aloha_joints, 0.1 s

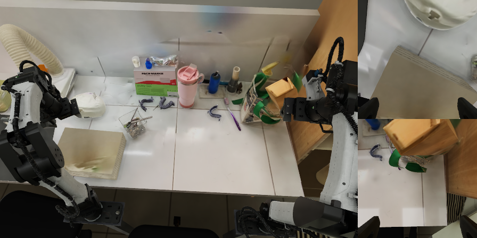R joints -13 78 99 -84 -7 -10, 278 -356 319, 47 0 -88, -2 -100 -2, 94. L joints 28 97 87 -74 6 -1, 298 449 168, 14 -4 -99, 46 -88 10, 94. Camera -123 -6 884, 53 3 -85, 6 -100 0
[0.485, 1.690, 1.514, -1.289, 0.099, -0.009, 1.00, -0.233, 1.354, 1.730, -1.464, -0.114, -0.179, 1.00]

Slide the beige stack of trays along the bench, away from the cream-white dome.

[0.519, 1.802, 1.529, -1.252, 0.050, -0.110, 1.00, -0.233, 1.354, 1.730, -1.464, -0.114, -0.179, 1.00]
